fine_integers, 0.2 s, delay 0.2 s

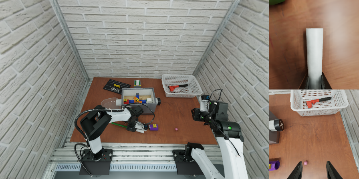R 198 -325 268, 71 -8 -70, -10 -99 1, 43. L 179 60 18, -6 -18 -98, -96 27 1, 20. Camera -140 71 865, 65 -1 -76, 0 -100 2
19761,-32501,26814,28522,-1447,11912,4261,17882,6005,1773,18002,-23698,1588,1965

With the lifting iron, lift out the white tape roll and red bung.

22627,-31160,26738,28018,-939,13540,4292,18411,6213,6698,18292,-23346,2071,760
